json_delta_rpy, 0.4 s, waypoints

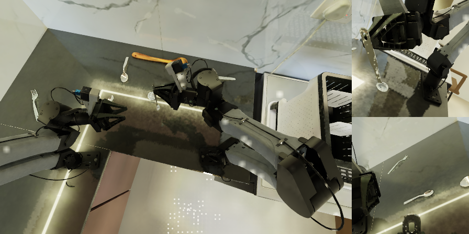R 218 -48 194, 29 94 -16, 83 -33 -46, 13. L 141 70 181, 4 -100 6, -92 -2 38, 42. Camera -40 -99 676, 31 -2 -95, -3 -100 1

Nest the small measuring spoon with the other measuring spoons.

{"right": {"position": {"x": -40.0, "y": 26.1, "z": 27.1}, "rotation": {"roll": 7.5, "pitch": -5.7, "yaw": 9.6}, "grip": 0.10}, "left": {"position": {"x": -1.6, "y": 0.1, "z": 12.7}, "rotation": {"roll": -1.2, "pitch": -2.1, "yaw": -0.6}, "grip": 0.46}}
